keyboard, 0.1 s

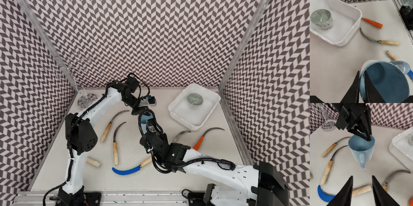R -21 618 297, -27 61 75, 94 0 33, 39. L -43 635 438, 65 75 -11, -14 -2 -99, 11. Camera 798, -1 78 63, 100 1 0

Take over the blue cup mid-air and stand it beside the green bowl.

L> x11
